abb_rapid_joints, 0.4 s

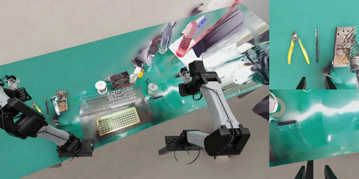R joints 1 73 67 -70 -1 -8, 251 -301 177, 24 3 -97, 15 -99 0, 30. L joints 54 98 87 -70 12 33, 231 568 165, 26 -1 -97, 34 -94 10, 30. Camera -110 -3 895, 47 -3 -88, -3 -100 2
T_ROB_R: MoveAbsJ [0.8,73.0,67.1,-70.3,-1.5,-7.7], vmax, fine, tool0;
T_ROB_R: g_MoveTo 30.2;
T_ROB_L: MoveAbsJ [54.1,98.1,86.9,-70.4,12.5,32.6], vmax, fine, tool0;
T_ROB_L: g_MoveTo 29.7;

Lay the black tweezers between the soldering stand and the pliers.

Stop;
